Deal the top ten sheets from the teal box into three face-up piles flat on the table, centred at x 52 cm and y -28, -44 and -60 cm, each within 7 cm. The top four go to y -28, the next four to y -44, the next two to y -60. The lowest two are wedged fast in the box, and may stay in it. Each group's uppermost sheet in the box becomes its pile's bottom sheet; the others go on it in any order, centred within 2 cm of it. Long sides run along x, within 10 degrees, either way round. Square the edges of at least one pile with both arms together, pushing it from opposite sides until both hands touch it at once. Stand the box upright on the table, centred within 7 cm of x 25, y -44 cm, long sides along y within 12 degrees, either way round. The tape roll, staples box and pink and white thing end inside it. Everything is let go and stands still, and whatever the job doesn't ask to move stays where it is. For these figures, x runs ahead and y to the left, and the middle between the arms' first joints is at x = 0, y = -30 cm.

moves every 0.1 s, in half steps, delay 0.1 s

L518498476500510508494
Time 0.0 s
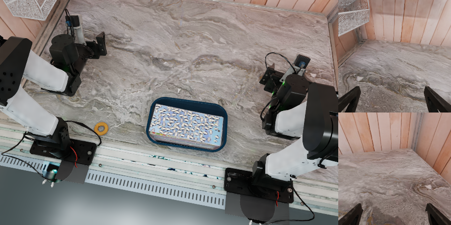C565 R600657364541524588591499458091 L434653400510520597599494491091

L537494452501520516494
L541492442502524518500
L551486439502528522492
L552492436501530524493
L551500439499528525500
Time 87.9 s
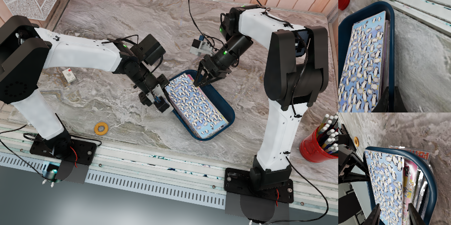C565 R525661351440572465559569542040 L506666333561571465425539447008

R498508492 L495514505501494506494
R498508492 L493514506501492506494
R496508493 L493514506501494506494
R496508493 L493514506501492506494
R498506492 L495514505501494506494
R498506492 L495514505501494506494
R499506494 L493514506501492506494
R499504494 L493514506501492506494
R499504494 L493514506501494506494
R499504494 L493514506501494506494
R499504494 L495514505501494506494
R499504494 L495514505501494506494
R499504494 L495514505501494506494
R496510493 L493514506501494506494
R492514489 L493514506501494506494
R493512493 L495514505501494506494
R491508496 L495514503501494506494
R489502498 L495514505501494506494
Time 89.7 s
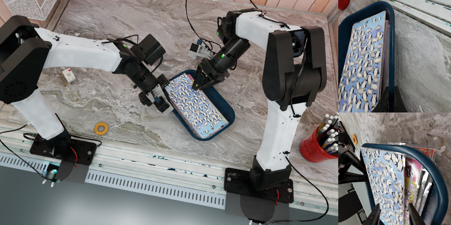C565 R524663349441572463559569541040 L506666333561571465425539447008

R487500497 L493514506501492506494
R484498493 L493514506501492506494
R484498491 L495514505501494506494
R486500493 L493514506503494505494
R489500496 L493514506503494505494
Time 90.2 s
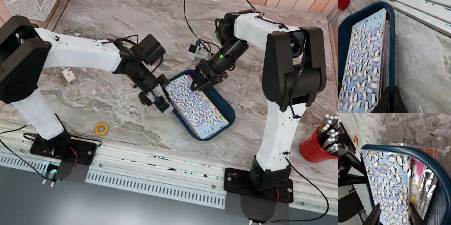C565 R523663348441572463560570540040 L506666333561571465425539447008

R491500498 L493514506503494505494
R491498498 L493514506503494505494
R493498497 L493514506503494505494
R493498497 L493514507503494505494
R493498497 L493514507503494505494
R493498497 L493514507503494505494
R491494498 L493514506503494505494
R491490498 L493514506503494505494
R489484496 L493514506503494505494
R489478496503498504500 L493514507503494505494
R489472494 L493514506503494505494
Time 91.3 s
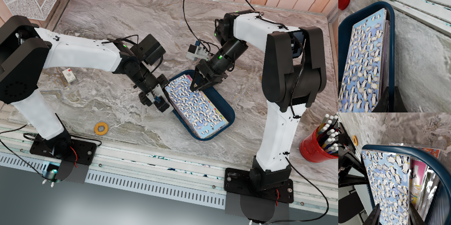C565 R523663348441572463560570539040 L506666333561571465425539447008

R489468496 L493514506503494505494
R489462494503502505500 L493514506503494505494
R487456495504502507500 L493514507503494505494
R487456495504502507500 L493514507503494505494
R487458495504502507500 L493514506503494505494
R487456495504502507500 L493514506503494505494
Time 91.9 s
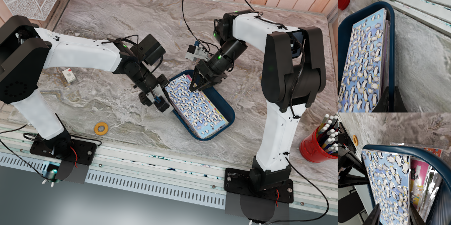C565 R522663347441572463560570539040 L506666333561571465425539447008

R487458495504502509500 L493514506503494505494
R487458495504502509500 L493514507503494505494
R487458495506500509500 L493514506503494505494
R487458495504500509500 L493514506503494505494
R487458495504502509500 L493514506503494505494
R487458495504500509500 L493514507503494505494
R487458495506500509500 L493514507503494505494
R487458495506500509500 L493514506503494505494
R487458495504500509500 L493514506503494505494
R487458495504502509500 L493514506503494505494
R487458495504502509500 L493514507503494505494
R487458495506500509500 L493514506503494505494
R487458495506500509500 L493514506503494505494
R487458495504500509500 L493514506503494505494
R487458495504500509500 L493514507503494505494
R487458495506500509500 L493514507503494505494
R487458495506500509500 L493514507503494505494
R487458495504500509500 L493514506503494505494
R487458495504500509500 L493514506503494505494
R487458495506500509500 L493514506503494505494
R487458495504500509500 L493514506503494505494
R487458495504500509500 L493514506503494505494
R486454493506502509500 L493514507503494505494
R486452491506504511500 L493514507503494505494
R483448487509506513500 L493514507503494505494
R480444484507506513500 L493514506503494505494
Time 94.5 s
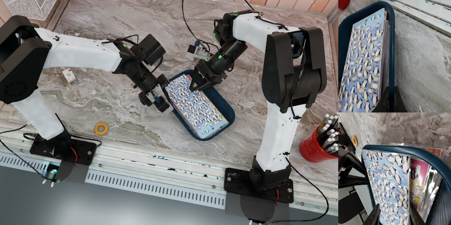C565 R522662347441572465561569539040 L506666333561571465425539447008

R478438480508510517500 L493514506503494505494
R476432474508512519500 L493514506503494505494
R473428469510514520494 L493514507503492505494
R470422465509516523494 L493514507501492506494
R466418466510516527492 L494514511502490508494
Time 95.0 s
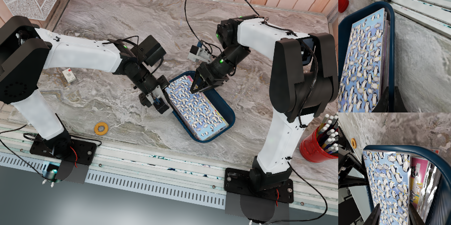C565 R523662346440575472563566541037 L506666332561571464424540449008

R460414463510516531495 L495512515502488508494
R457412462509514533493 L495512517502486508494
R462426473512514530495 L496512519502486508494
R478454492510512520500 L496512519504486507494
R488472500513514516494 L496512519504488507494
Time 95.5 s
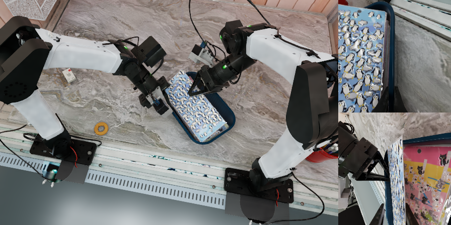C565 R519653338431570481561570538027 L506666331561571463423539449008

R490474502517514515495 L496512519504488507494
R491472504517510513500 L494512520504488507494
R490468510517506511500 L496512519504488507494
R487470517515502511500 L496512519504488507494
R488474513512500510500 L494512520504488507494
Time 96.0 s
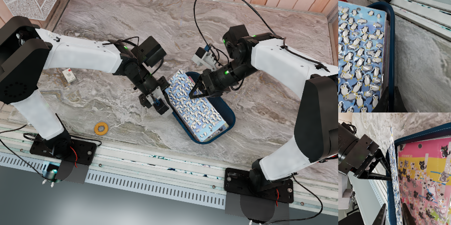C565 R519653337429569488562570536022 L506666331561571463424539448008

R490474510512500510500 L496512519504488507494
R489474508512500510500 L496512519504488507494
R491474508512500510500 L496512519504488507494
R491476508510500510500 L493512518504488507494
R491474506510500510500 L494512520504488507494
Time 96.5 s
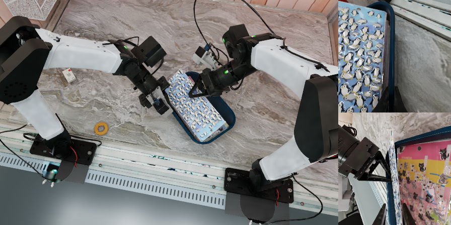C565 R519653337429569488562570536022 L506666331561571463424539448008

R491474506510500510500 L494512520504488507494
R491474506510500508500 L493512518504488507494
R491474506510498508500 L493512518504488507494
R491474506512498508500 L493512518504488507494
R491474506512498508500 L493512518504488507494
R493474507512498508500 L493512518504488507494
R493474507512500508500 L493512518504488507494
R493474507512500510500 L493512518504488507494
R493474507512500508500 L493512518504488507494
R493474507512500508500 L493512518504488507494
R493474507510500508500 L493512518504488507494
R493474507512498508500 L493512518504488507494
R493474507512498508500 L493512518504490507494
R493474507512498508500 L493512518504488507494
R493474507512498508500 L493512518504490507494
R493474507512498508500 L493512518504490507494
R493476507510498508500 L493512518504488507494
R493480507510500508500 L493512518506490507494
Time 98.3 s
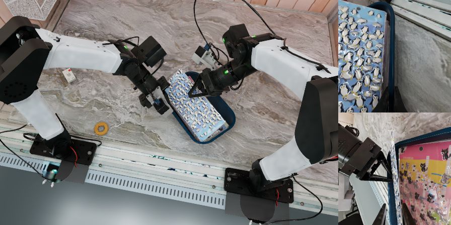C565 R519652337428568489561570537022 L506666331561571463424539448008

R495486507507500505500 L493512518504490507494
R497490507505500503500 L493512518504490507494
R499494504 L493512518504490507494
R499496504 L493512518504488507494
R499496504 L493512518504488507494
R502502508502500502487 L493512518504490507494
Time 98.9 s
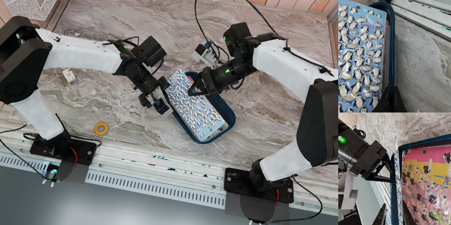C565 R518651338427567491560570539022 L506666331561571463424539448008

R506508511502500502487 L493512518504490507494
R509510513502500502484 L493512518504490507494
R509514513500500502490 L493512518504490507494
R511506512 L493512518504488507494
R510498508 L493512518504488507494
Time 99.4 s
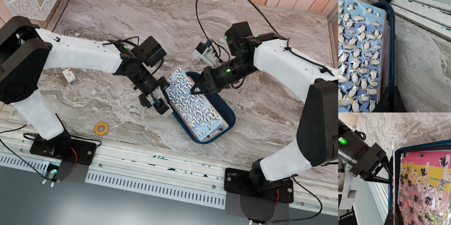C565 R519651339426567492559569542001 L506666331561571463424539448008

R524474518495500503500 L493512518504488507494
R537452529495500505500 L493512518504488507494
R546444535493500507499 L493512518506488507494
R551450528487498509499 L493512518506490507494
R534474507485496507499 L493512518506490507494
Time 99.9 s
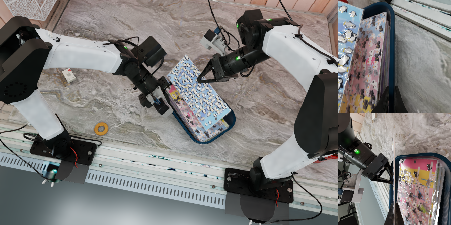C565 R525643346425565495558570542001 L506666331561571463424539448008

R519492492485496505499 L493512518506490507494
R505502483486496503499 L493512518504490507494
R502502489490498502499 L493512518504490507494
R499504496493500504499 L493512518506490507494
R500504500495500503499 L493512518506490507494
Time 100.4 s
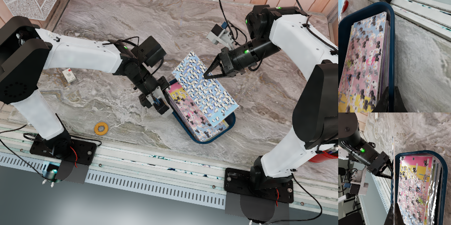C565 R528640346424564491556573540001 L506666331561571463424539448008

R500504500495500503499 L493512518504490507494
R500504500494500501499 L493512518506490507494
R500504500494500501499 L493512518506490507494
R500504500494500501499 L493512518504490507494
R502504500494500501499 L493512518504490507494
R502504500494500501499 L493512518506490507494
R500504500494500501499 L493512518506490507494
R500504502494502501499 L493512518506490507494
R500504502494502501499 L493512518504490507494
R500504502494502501499 L493512518504490507494
R500504502494502501499 L493512518506490507494
R500504502494502501499 L493512518506490507494
R500504502494502501499 L493512518504490507494
R500504502494502501499 L493512518504490507494
L493512518506490507494
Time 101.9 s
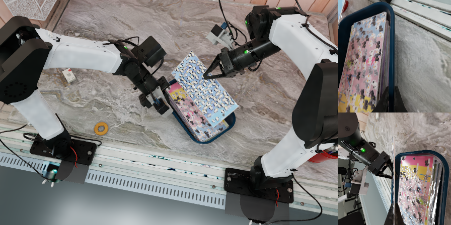C565 R528641346423563490555574539001 L506666331561571463424539448008

L493512518506490507494
L493512518504490507494
L493512518504490507494
L493512518506490507494
L493512518504490507494
L493512518504490507494
